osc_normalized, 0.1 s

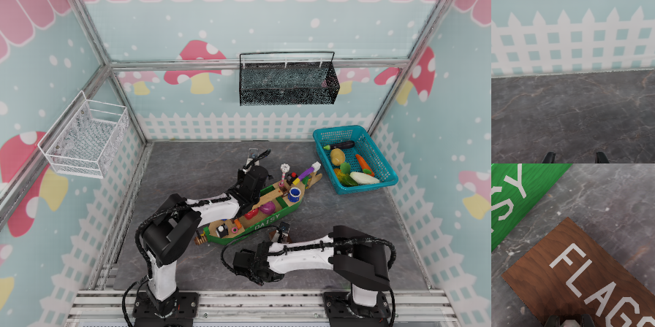R 176 -67 51, 64 -30 -71, -42 -91 1, 13. L 446 24 179, 96 -4 -29, -5 -100 -4, 24. Camera -118 47 886, 63 0 -78, 0 -100 0

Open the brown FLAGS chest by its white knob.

[-0.001, 0.001, 0.013, 0.036, 0.015, 0.000, 1.00, 0.000, 0.000, 0.000, 0.000, 0.000, 0.000, 0.49]
